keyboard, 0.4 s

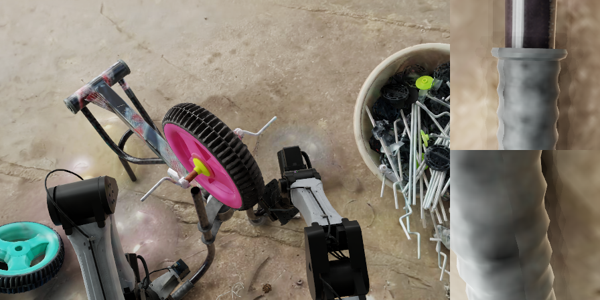R 60 1112 470, -41 90 12, 59 37 -72, 18. L -172 1115 241, 34 91 23, 68 -7 -73, 24. Camera 1134, -3 86 51, 100 4 0

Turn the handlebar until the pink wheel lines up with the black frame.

R> d1 s2 x1 L> f1 s3 k1 x2
